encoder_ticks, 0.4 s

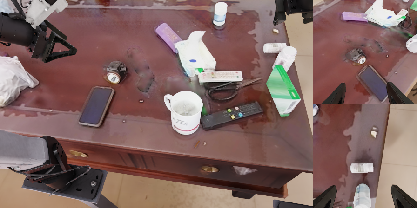R joints 5 132 128 -65 -1 -4, 532 -257 131, 37 5 -93, 16 -99 1, 85. L joints 28 71 68 -68 42 63, 269 324 218, 51 -48 -71, -68 -73 1, 63. Camera -109 -10 554, 55 18 -81, 19 -98 -9
2110,3548,3507,1312,2036,2005,85,2363,2856,2817,1270,2521,2769,63

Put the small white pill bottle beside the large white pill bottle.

2124,3199,3145,1437,2054,2058,86,2363,2856,2817,1270,2521,2769,64
